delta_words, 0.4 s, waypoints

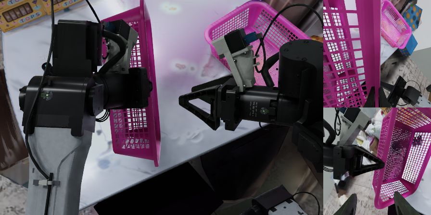R 53 453 251, -88 35 32, 47 59 66, 56. L -29 491 293, 51 71 49, 86 -46 -22, 7. Camera 818, 0 89 45, 100 0 0

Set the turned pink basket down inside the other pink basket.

R left 16 down 13 away 1 tipnear 5 cw 2 tipleft 3 close 1 L right 3 up 40 away 5 tipaway 3 ccw 2 tipright 7 close 7
